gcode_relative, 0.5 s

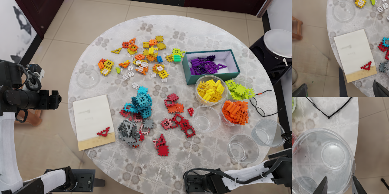R 189 -667 123, 44 6 -90, -40 -88 -25, 32. L 272 346 314, 45 -2 -89, -1 -100 2, 92. Camera -17 -10 927, 44 -2 -90, 1 -100 2

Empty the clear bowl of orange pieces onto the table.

T1 G91 G1 X51.2 Y35.6 Z9.8 A-2.0 B-2.7 C14.6 S14.7
